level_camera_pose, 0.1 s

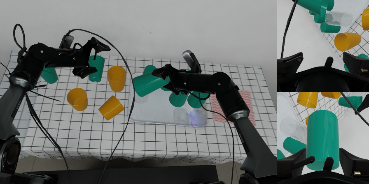R 125 576 351, -62 64 45, -62 -76 22, 65. L -98 566 418, 67 59 45, -49 81 -32, 99. Camera 838, 7 89 45, 100 -8 0
R531644338438564545438424522065 L475642354567559545451581468099

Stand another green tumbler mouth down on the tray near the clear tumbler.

R538644338451572548424437516024 L470651361556571542434569471100
